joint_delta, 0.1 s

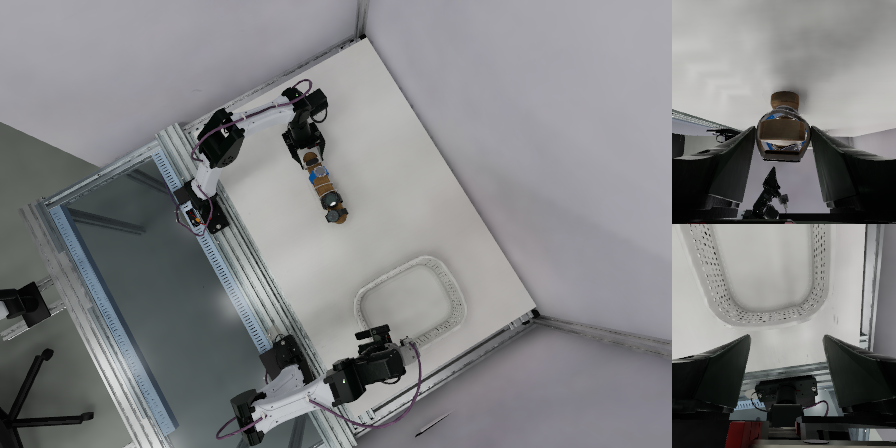R joints -10 66 67 -58 0 0, 257 -348 211, 55 -9 -83, -16 -99 0, 85. L joints 6 122 92 -68 22 -77, 376 248 72, -7 -40 -92, 99 -11 -3, 64. Camera 246 -106 1397, 7 10 -99, 86 -51 1

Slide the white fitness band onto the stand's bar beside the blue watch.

L498504496504497492486
